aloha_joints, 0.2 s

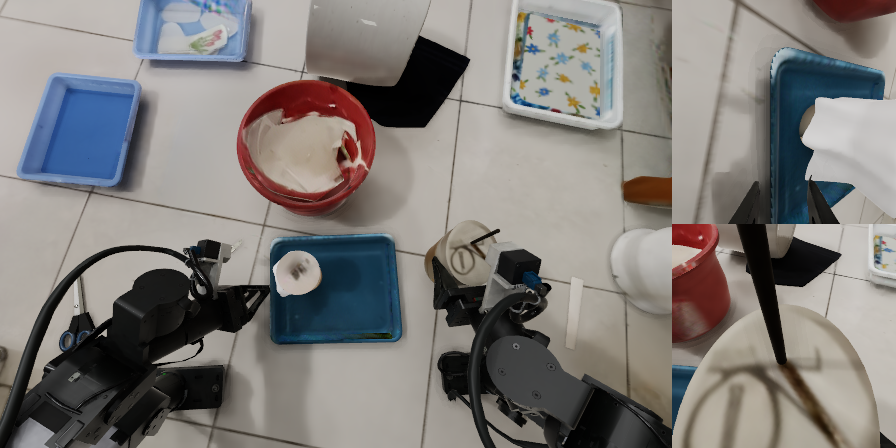R joints 51 36 24 -30 39 29, 214 -210 149, 85 6 -53, 8 -100 1, 74. L joints -30 56 19 -18 22 -43, 174 138 57, 28 -59 -76, 1 -79 62, 32. Camera 203 -1 557, 19 -3 -98, -4 -100 2
[-0.520, 0.980, 0.331, -0.310, 0.381, -0.743, 0.35, 0.895, 0.632, 0.413, -0.529, 0.673, 0.510, 0.80]

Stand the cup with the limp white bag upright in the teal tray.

[-0.520, 0.980, 0.331, -0.310, 0.381, -0.743, 0.34, 1.115, 0.748, 0.442, -0.542, 0.827, 0.678, 0.78]
